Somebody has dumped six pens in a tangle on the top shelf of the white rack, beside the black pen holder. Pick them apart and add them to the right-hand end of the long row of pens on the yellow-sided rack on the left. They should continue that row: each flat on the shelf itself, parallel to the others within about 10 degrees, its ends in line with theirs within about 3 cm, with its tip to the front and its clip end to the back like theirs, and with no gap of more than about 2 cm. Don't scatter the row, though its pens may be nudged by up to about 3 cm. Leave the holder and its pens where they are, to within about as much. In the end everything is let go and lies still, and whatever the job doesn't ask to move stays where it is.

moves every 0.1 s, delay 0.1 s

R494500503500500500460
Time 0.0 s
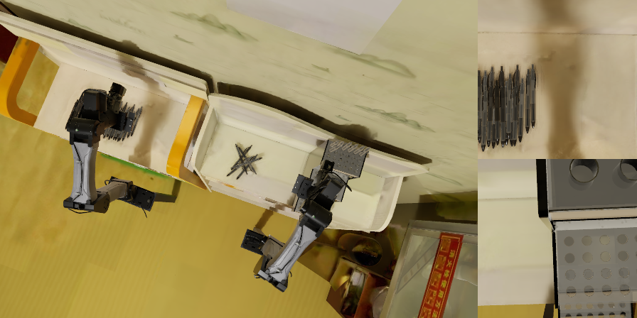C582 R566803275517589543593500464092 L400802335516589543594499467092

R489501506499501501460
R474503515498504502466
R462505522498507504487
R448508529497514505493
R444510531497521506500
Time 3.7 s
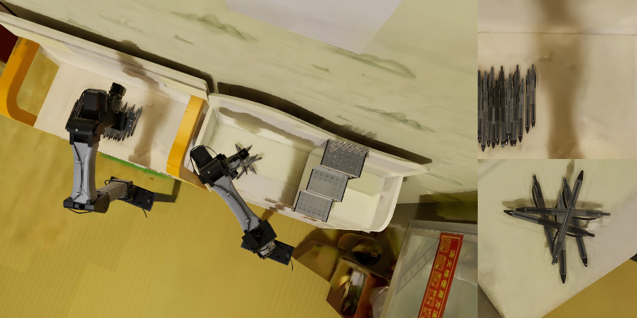C582 R493833292530592524559502419041 L400802335516589543594499467092

R505504495498500495500
R505503495498501495500
R505503495498501496500
R505503496498501496500
R505503495498500496500
R510504499496502499500
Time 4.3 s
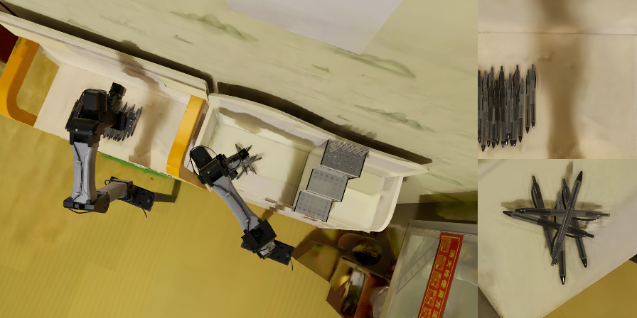C582 R493833292531592524559502419041 L400802335516589543594499467092

R514506502495504501500
R525512511494509510500
R535518519492512518500
R542532527494514525500
R541541532498513531500
R529553528502508529500
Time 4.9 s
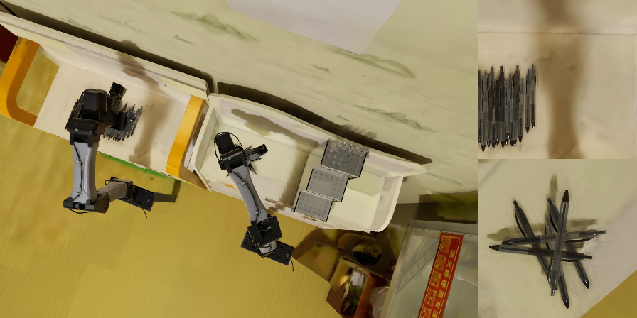C582 R508841299520597512541503409041 L400802335516589543594499467092

R517556526507503526500
R503552520509499519500
R495547517510497514500
R492536515509496510500
R494531512507497507500
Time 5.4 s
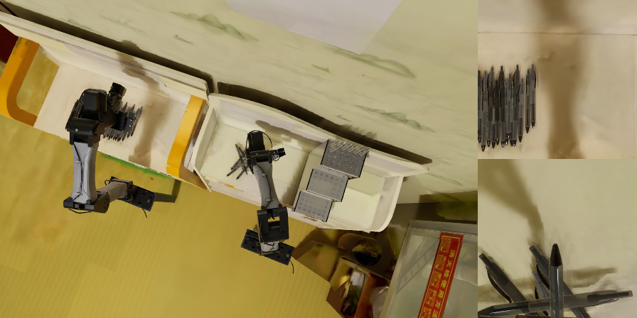C582 R519865303500599512530512405041 L400802335516589543594499467092

R496525509505498505500
R498522505503498504500
R498517503502498503500
R498515502501498503500
R498511501
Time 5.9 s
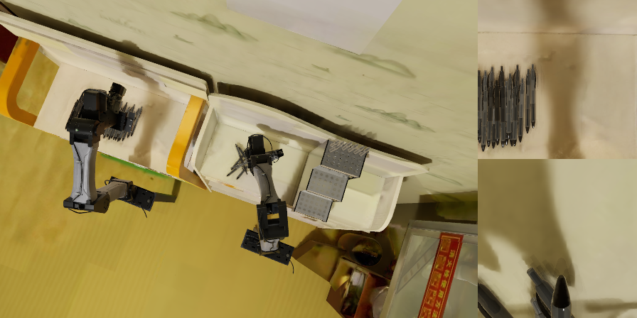C582 R518873304496599517531517406041 L400802335516589543594499467092

R499508500
R499505499
R499505497
R499505496
R499505496
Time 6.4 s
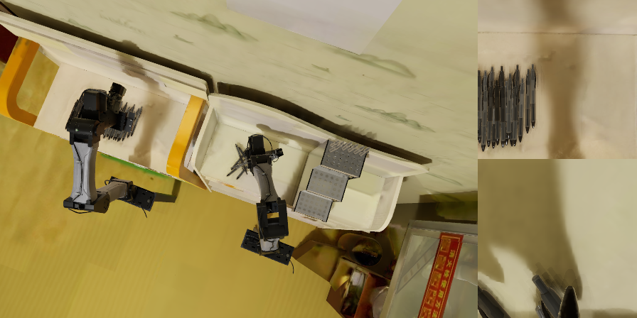C582 R518875305496598518531519407041 L400802335516589543594499467092

R499505496498499502500
R499505496498499502500
R499505496498499502500
R499505496498499502500
R499504496498499502500
R500504496
R500503497
R500503497
R500503497
R500503497
R500503497
R499503497
R500503497
R500502498
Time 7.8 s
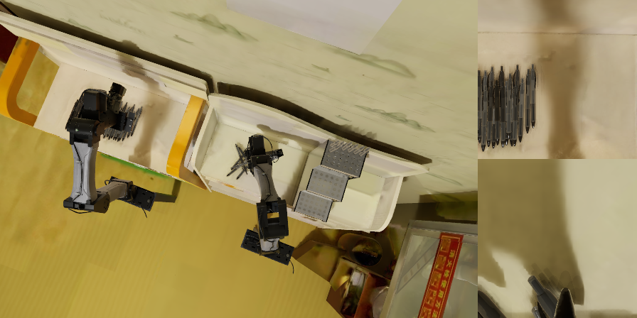C582 R517875305495598518531519407041 L400802335516589543594499467092

R500502498
R499502498
R499502498
R499502498
R499502498
R499503497498499501500
R499505497497498501500
R499504497497499501466
R500502498498499501466
R500499500500500500483
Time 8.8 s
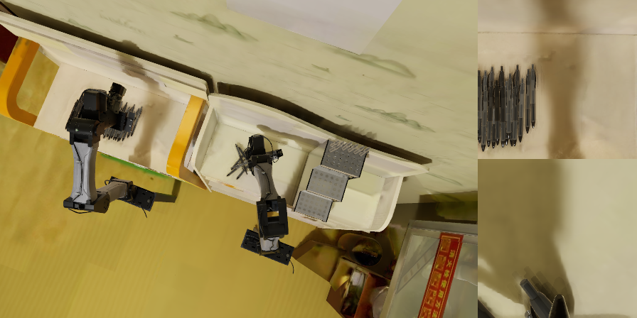C582 R517877304494599516532517407017 L400802335516589543594499467092

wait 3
R500492500
R500486501
R498472500501498500500
R496459500502496500490
R488437500507486499490
R481420499512477499504
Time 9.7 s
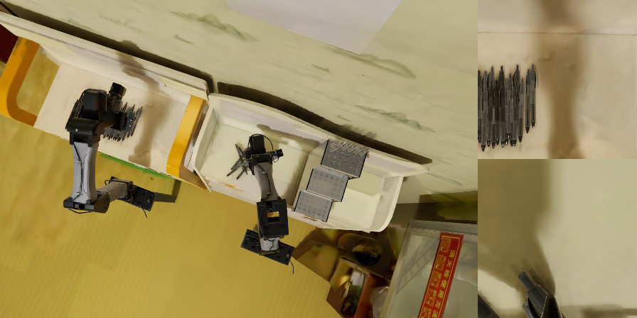C582 R517873304494599515534516407010 L400802335516589543594499467092

R471415495519462497500
R463419490523451495500
R460430487526444492500
R459438488529440489500
R460446488532439486500
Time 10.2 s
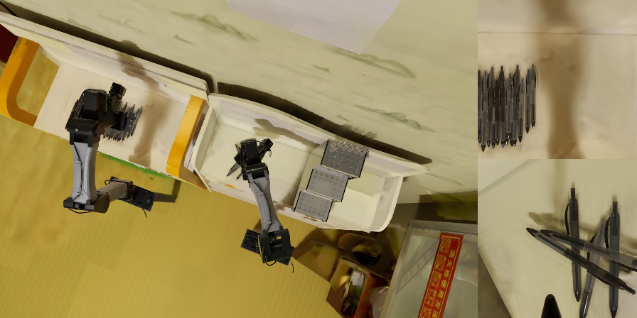C582 R505844302484591537578535447010 L400802335516589543594499467092

R459450488535438484500
R458450491540439483500
R457446494544439483500
R457444494548441482500 L505502496499504498488
R456441494552443481490 L510503492499508496488
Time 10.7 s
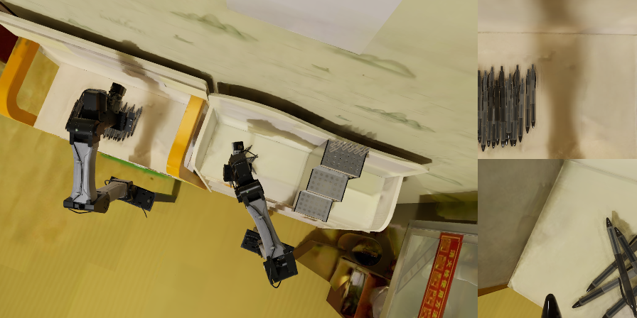C582 R492832295469581551595524519010 L400802335516589543594499467090

R455440491555445481504 L525506481497518489494
R455438490558447481500 L539506470497527483500
R456436488561450481500 L556501456497535472500
R456434486563453481490 L568495446497540464500
R455432484566456481490 L576487440494539456500
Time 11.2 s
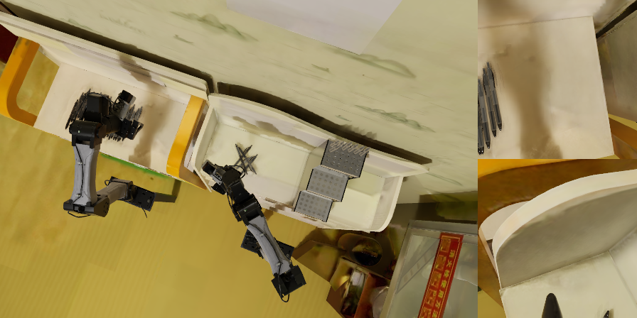C582 R478820289448559562560474576010 L409806327538587532584483448081

R454429482568459482504 L580480436490538451500
R453430481571463484500 L578473434479530450500
R452430480572466485500 L574467435468523451500
R449435485568472489500 L564467442458514461500
R446437490563477493500 L555469449449508472500
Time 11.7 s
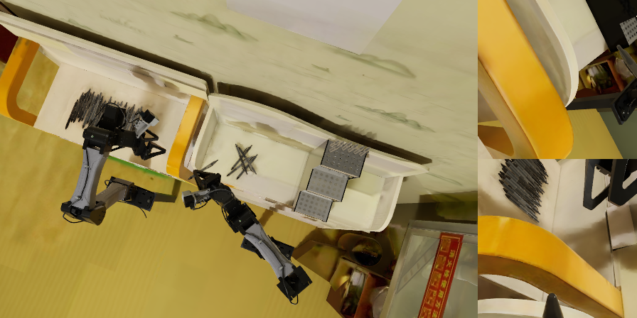C582 R461807283427532560507415553010 L436805305581558491540435435081

R450452500549485497500 L541472461452504484500
R456463506536491501500 L531477470456502492500
R469463507525495505500 L521483481465501497500
R477458507519498508500 L515489488473501499500
R487459505516500511490 L509491493482501498484
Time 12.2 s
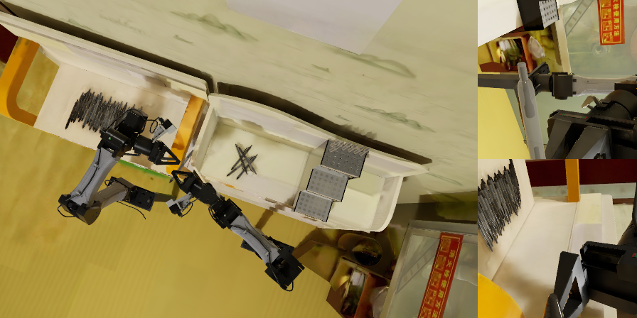C582 R444807284418520554487402516010 L450800293586537465528408472081

R492466502513500511490 L505492494488501497484
R496470500511500510504 L503492494492502496491
R497475499508500509500 L503493494494502496500
R498479499507501507500 L503492494495502496500
R498480499506501507500 L503493494495502496500
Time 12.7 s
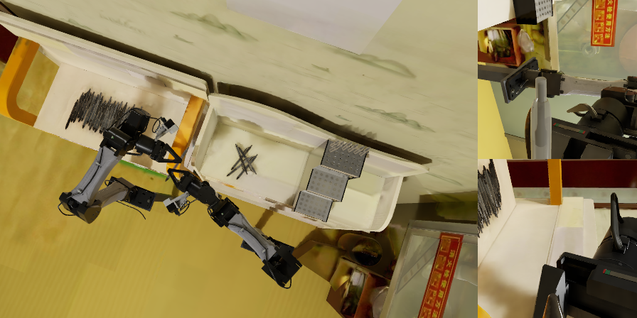C582 R442803285417512554491401508010 L451800293586535463530406482066

R498481499505501506500 L502492494496503496500
R498481498505500506500 L502493494496503496500
R498481498505500506500 L501492494497503496500
R498481498505500506500 L501492494497503496500
R498481498505500506500 L502492494497503496500
R498481498505500506500 L502492494497503496500
R498481498505500506500 L501492494497503496500
R498481499505501506500 L501492494497503496500
R498482499505501506500 L502492494497503496500
R498483498504500505500 L501492494497503496500
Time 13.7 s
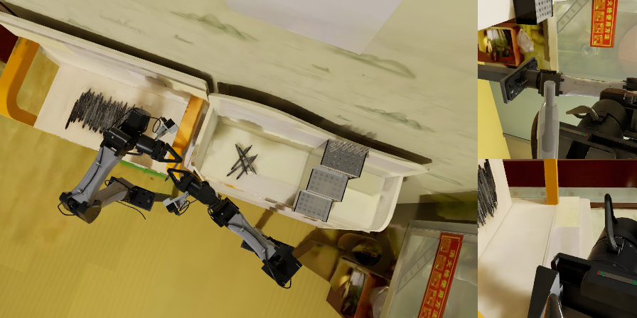C582 R442802285417510554492401506010 L451800293587534464530406483066

R499485499503500505500 L501492494497503496500
R499486499503500504500 L501492494497503496500
R499486499503500504500 L502492494497503496500
R499486499503501504490 L501492494497503496500
R499486499503501504504 L501493494497503496500
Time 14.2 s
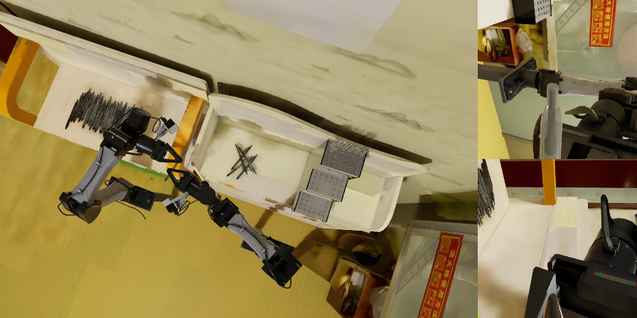C582 R442802285416509554493400506010 L451799293587534463529406483066

R499486499503500504500 L501494495497502497500
R499486499503500504500 L501494495497502497500
R499486499503500504490 L501495495498502497500
R499486499503500504504 L501495495498502497500
R499486499503500504500 L501495495498502497500
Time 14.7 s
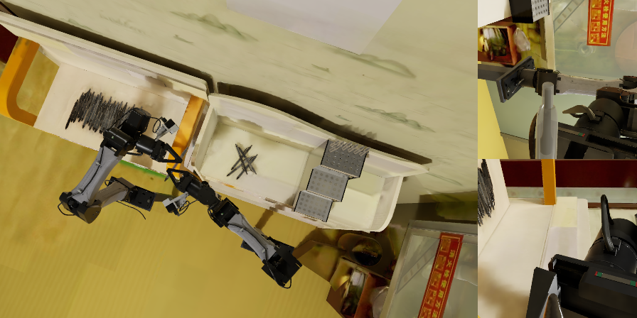C582 R442802285417509554493400506010 L451799292587533463529406483066

R500486499503500504500 L501495495498502497500
R499482499505501506500 L501494494497503496489
R499478499506501508490 L501494493496503496489
R499477499506501508490 L501495494497503497494
R499479499505501507504 L501497495497503498500
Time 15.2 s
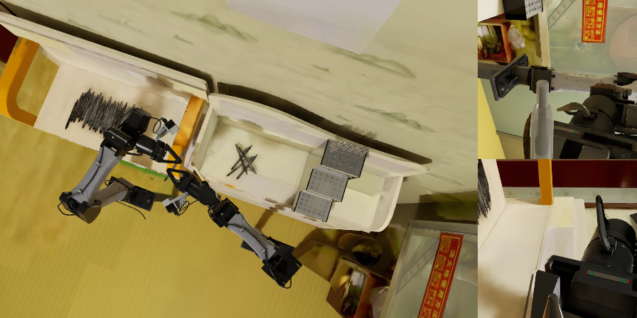C582 R442800285416507554494400504010 L451798291587530461526405484055

R499483499504501506500 L500498496498502498480
R499485499504501505500 L500499497498501499480
R499485498503501505500 L500499497498501499489
R499486498503500505500 L500500498
R500487498503500505500 L500500498
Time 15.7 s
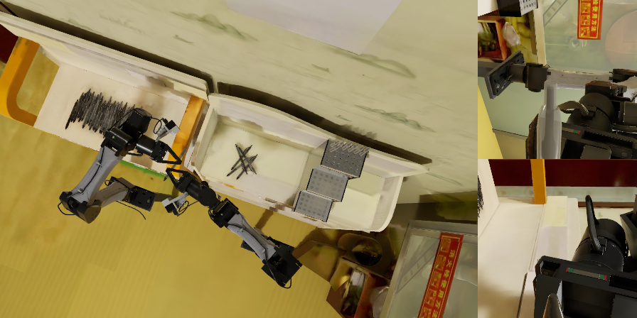C582 R441799285417505555496400503010 L452797291587528459524404485035

R500487499503500505500
R500487499503500504500
R500487499503500504500
R500487499503501504500 L500500499499501500472
R500487499503501504500 L500499499499501500472
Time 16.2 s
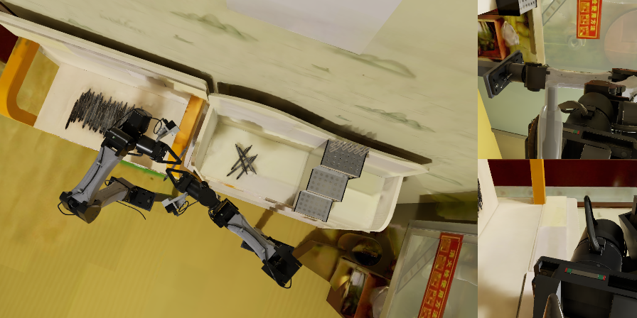C582 R442798285417504555497400502010 L452797291587528459524404486021

R500487499502501504500 L500499499499501500487
R500490498501500504490 L499498498499501499494
R499490498501500504490 L500498498499501499494
R499490498501500504504 L500498498499501499494
R499490498501500504500 L500498498
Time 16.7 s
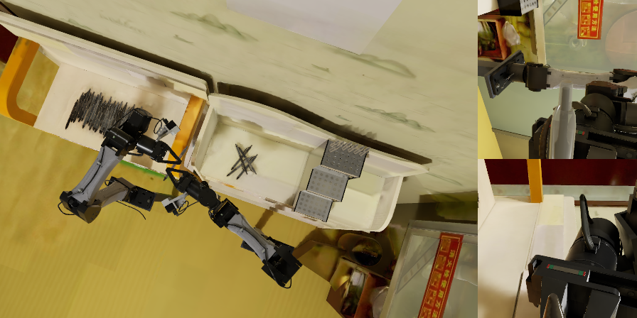C582 R442798285417503556497400501010 L452798291587528459524404486014

R499490498501500504500 L500498498
R499490498501500504500 L499498498
R499490498501500504500 L499498498
R499490498501500504500 L500498498
R499490498501499503500 L500498499
R499490498501499503500 L500498499
R499490498501499503500 L500498498
R500490498501500503500 L500498498
R500490499501500503500 L500498498
R500490499501500503500 L499498498
R500490499501500503500 L499498498
R500490499501500503500 L500498498
R500491499501500503500 L500498498
R500490498501500503500 L500498499
R500491499501500503500 L499498498
R500491499501500503500 L499498498
R500491499501500503535 L500498498
R499491498501500503535 L500498499
R500492499501500503522
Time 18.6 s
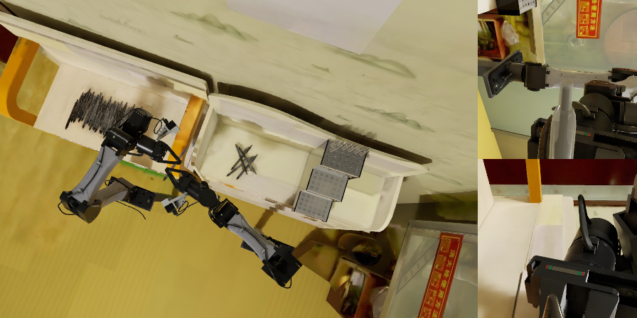C582 R441797285417502556498400501033 L452797290587527458523404486014

R501493500
R501494500
R501495500
R507495498 L499500500
R513494496
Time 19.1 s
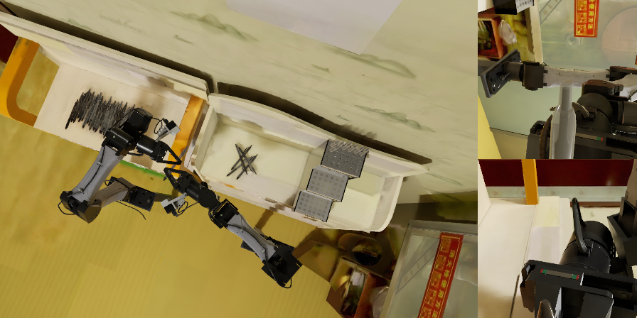C582 R441797285417501555499400501044 L452797290587526458522404486014

R531500498493503500500 L497499503505499500490
R548505500486507499500 L495499506509498498490
R562521512472512499500 L487499514521496497490
R567538521460516498500 L480500522532494496490
R566557525450519499500 L468507535545492502490
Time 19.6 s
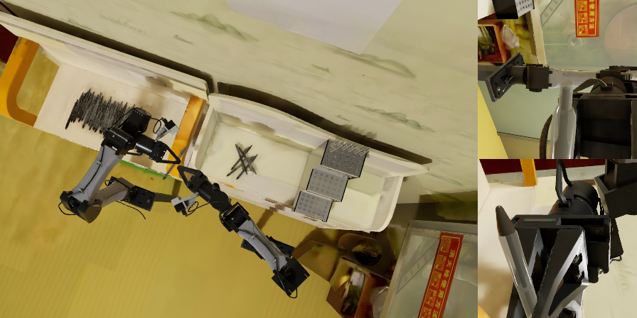C582 R455794287423504563504401511044 L451797292588527461520404478014

R565566523444522500500 L460512542555492509490
R565558515444525505500 L451523548552492522490
R566550510444528508500 L446533550544492533490
R566551504444532511488 L441541551530491542490
R565555498443534512488 L437547553519489547490
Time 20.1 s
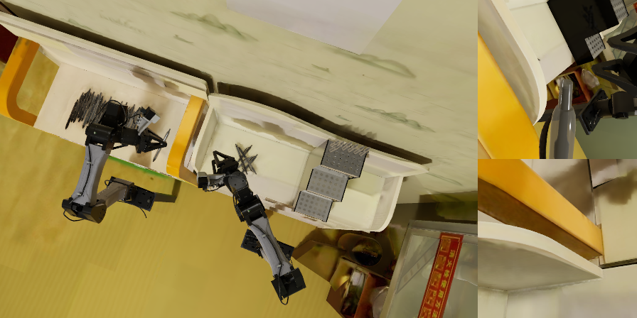C582 R483811299446542573523424561042 L436803309585552493537432437014

R564558489443537513492 L432551554508485549490
R563556483444539514500 L428550552503481549490
R556552478448539513500 L427548551499478547490
R550550476452537512500 L427546552498475546490
R536547476460530509500 L433544551499474541490
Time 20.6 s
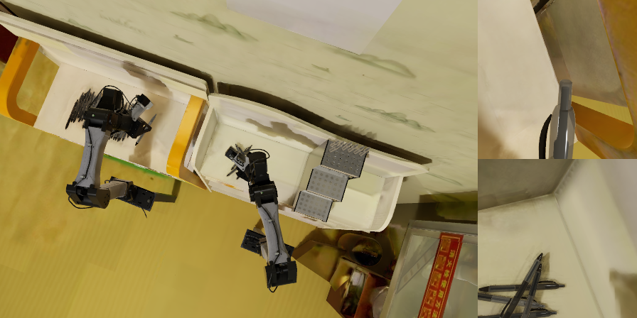C582 R508829301471577557566473570032 L416822327547588505573464442014

R527543479466524506500 L438542551502475537490
R515533482476515503500 L450536545505479529490
R510523486483509501500 L459534539506482522490
R507512488489505500500 L469527528505486516490
R506506489492503500500 L475521522505489512490
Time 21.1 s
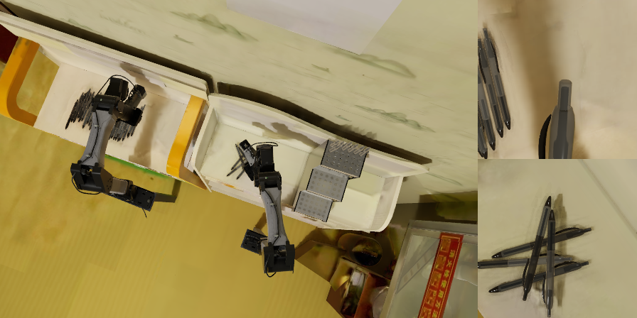C582 R515842299478590539583496556032 L403838339516599507590488458014

R506505489493502500500 L480511517505491509490
R506504489493502500500 L482506513504493508490
R506504489493501500500 L483504511503493507490
R506504489493501500500 L484504509503493507490
R506504489493501500500 L484503508503493507490
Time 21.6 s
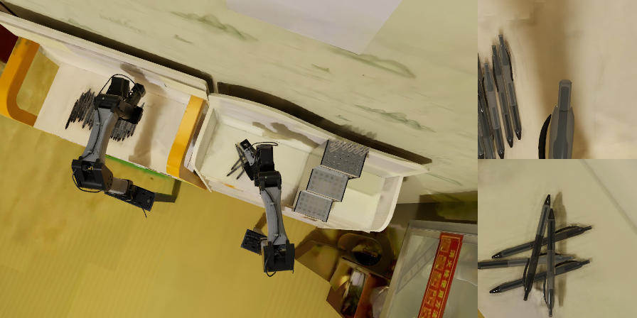C582 R515842299478590538584497555032 L401842342513599509592492461014

R505504489493501500500 L484503508503493507490
R505504489493501500500 L484503507502494507490
R505504489493501500500 L484503507502494507490
R505504489493501500500 L484503507502494507490
R505504489493501500500 L484503507502494507490
R504503490494500500500 L485503507502494506490
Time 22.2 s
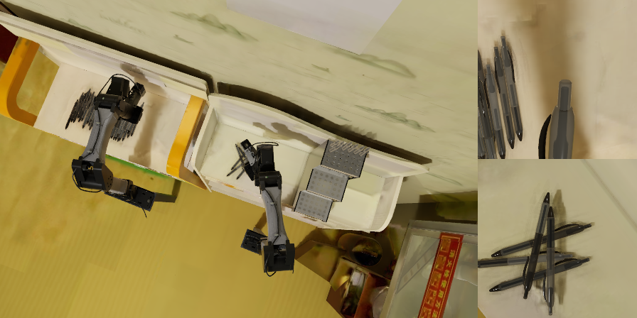C582 R516843298479591536584498554032 L401842342512599509592492461014

R502502492496500500500 L485503507502494506490
R500501494 L486503506502495506490
R500501495 L488503505502495505490
R500500496 L489503505502495505490
R500501496 L489503504501495505490
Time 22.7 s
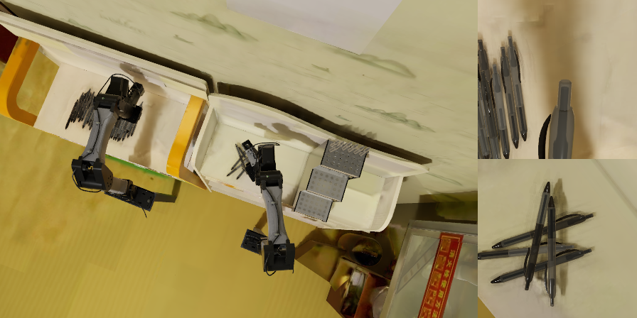C582 R517843297479592534584499554032 L400842343511599510592493462014

R499501496 L489502504501496505490
R499500496 L489502504501496505490
R499500496 L489502504501496505490
R500500496 L489502504501496505490
R500500496 L489502504501496505490
R500500496 L489502504501496505490
R499500497 L491501504501496504490
R499500497 L494501503501498503490
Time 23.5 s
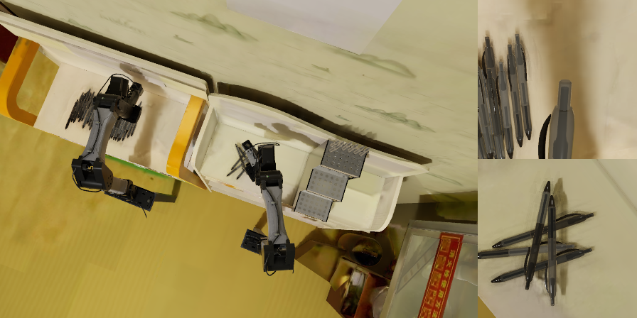C582 R517843297479592534584499554032 L398842343508599510593496464014

R499500497 L497500502
R500500497 L498500502
R500500498
R499500498
R499507498497499499500 L499506503
R500514499495499498500 L498513504
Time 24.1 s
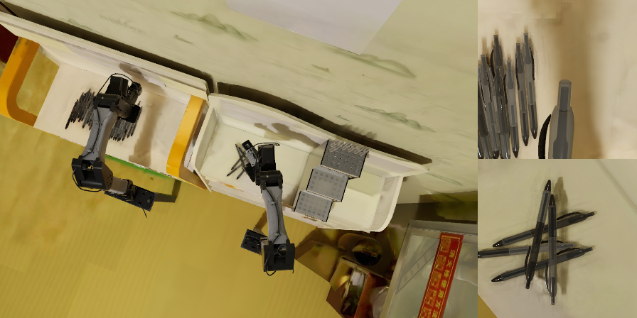C582 R517843296479592534584499554032 L397843344506599511594498465014

R500535499491499495500 L497533505
R500551500488500492500 L495550506
R501563499488500491500 L494560507
R500569497489499491500 L494561511504500500490
R500560495492499492500 L496548513506501499490
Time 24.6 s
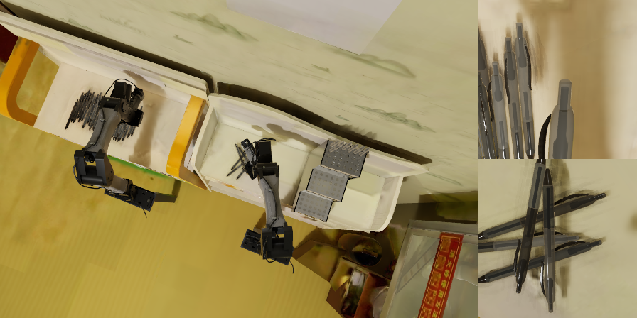C582 R517858296485597520585502553032 L395860342506600506594497467014

R500548498496499494500 L497538514507502499490
R499534500500499496500 L499525514508503499490
R499528500501499497500 L499519512506503499490
R499524498 L500515509505503500490
R498522496 L500513507504503500490
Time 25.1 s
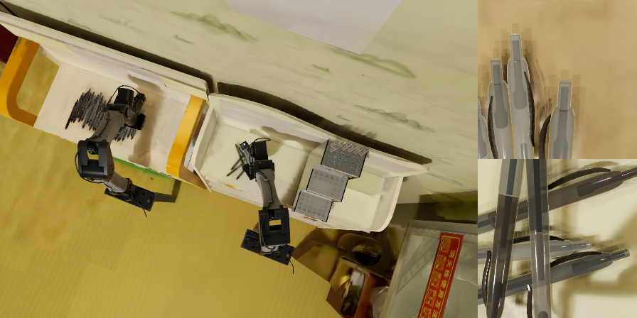C582 R518873296490598514585501553032 L394874344506599509595497468014

R498517495 L500509503502503500490
R498512495 L501504502502503500490
R498510495 L501503502501503500490
R498509493 L501503502501503500490
R498509493 L501503502501503500490
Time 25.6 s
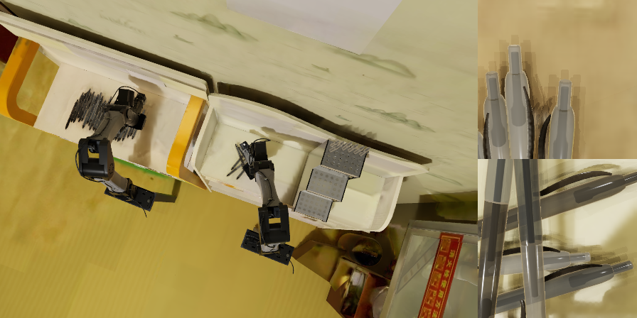C582 R518876297490598516585500553032 L394876344506599510595498468014

R498510492498499498500 L501503502501503500490
R498510492498499499500 L500503502501503500490
R498509492 L501503502501503500490
R498509492498499499500 L501503502501503500490
R498510491497499499500 L501503502501503500490
R498510491497499499500 L500503502501503500490
R498510492497499499500 L501503502501503500490
R498509492 L501503502501503500490
R498509492 L501503502501503500490
R498508492 L500503502501503500490
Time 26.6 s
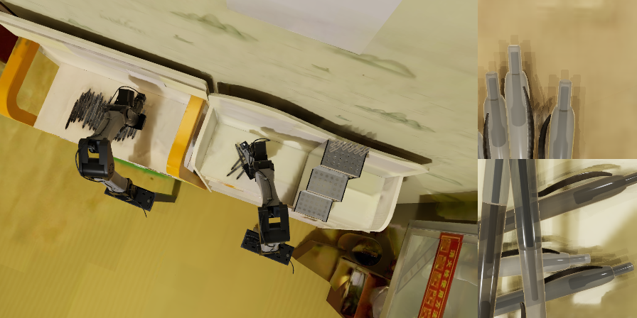C582 R518876297490598516585500553032 L394876344506599510595498468014

R498508492 L501503502501503500490
R498508492 L501503502501503500490
R498508492 L500503502
R498508492 L500503502
R498508492 L501503502501503500490
R499506494 L501503502
R500503498 L501503502
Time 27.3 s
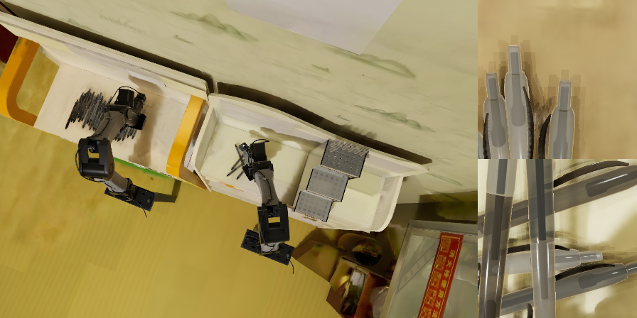C582 R517878295491599514584501553032 L394876344506599510595498468014

L501503502
L501503502
L501503502
R500500501501500499475 L500503502501503500514
R500500501501500499475 L500503502501503500506
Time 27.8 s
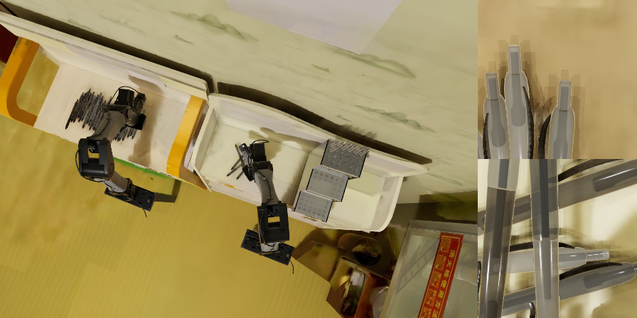C582 R517878295491599513584500554020 L393876344506599511595498468015

R500500500501500500487 L501503502
R500500500500500500493 L503503501501503499500
R500500499500500500493 L502503500
R500500499500500500493 L502503500
L502503500
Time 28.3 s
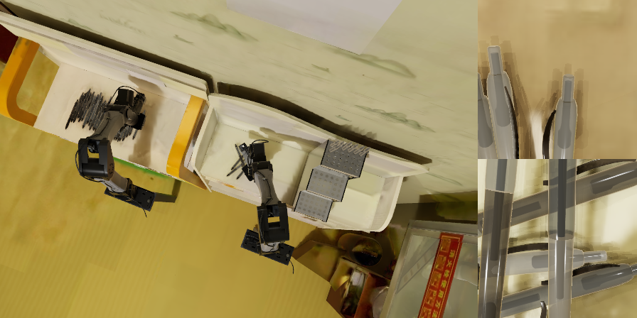C582 R517878295492599514584500554014 L393876345505599511595499468020

L502503500
L502503500
R500493500 L502497501
R500487500 L502491501
R498473501501499501490 L503478503
R496459503502498501490 L503465504501503499500
R488436505508493504490 L506441504502505497500
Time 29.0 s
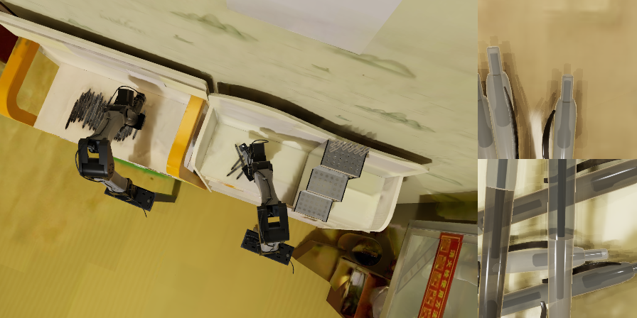C582 R517878294492599513584500554014 L393875345505599511595499468019

R480417508514488507490 L509422500503507494500
R468409509523477511490 L515409487505511490500
R458409509529468514490 L520407472504515486500
R451416508535460515490 L526413454504521482500
R447420509540455514490 L531418445505525479500
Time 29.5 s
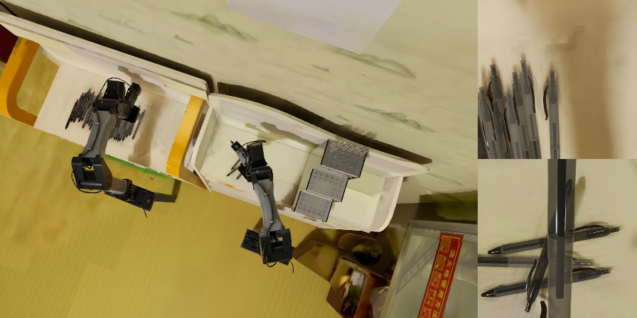C582 R509852298480592532573493568014 L396848347513597521591497459019

R446422509547453512490 L537425436508528477500
R444423507552451511490 L542427432512530474500
R444422503556452508490 L548433429514530472540
R444417501561452507490 L552437427514530469540
R444414494565454505490 L558445425509528465540
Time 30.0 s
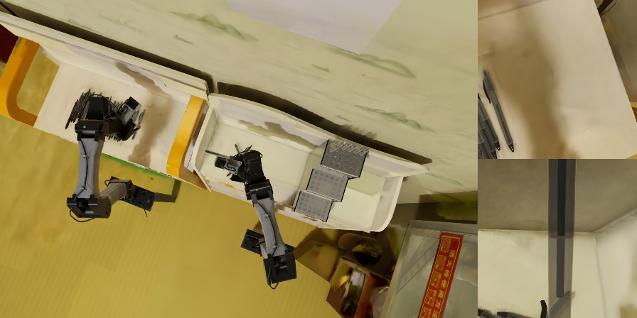C582 R492831299447567552534460585014 L406822328542586528573486433048

R445412488568456504490 L562452423504526462522
R442413483570459503490 L564460422490522459513
R440414479571462502490 L565462421478520457500
R437425481564469503490 L560467427459514461500
R437435485557475504490 L554471432445510467500
